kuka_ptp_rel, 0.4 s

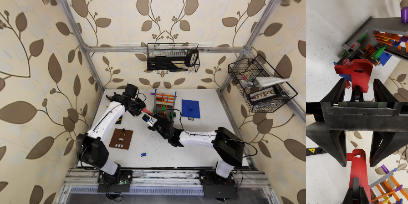R joints 60 102 57 33 24 -29, 317 106 206, 80 57 -19, 57 -62 54, 7. L joints -19 89 84 -55 14 -65, 352 147 223, 38 -38 -84, 58 -62 54, 44. Camera -127 70 889, 63 1 -78, 1 -100 -1

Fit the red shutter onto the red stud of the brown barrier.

R: GRIP(0.0)
L: PTP_REL {A1 -0.12, A2 0.14, A3 -0.35, A4 0.48, A5 -0.08, A6 -0.20}
L: GRIP(40.0)
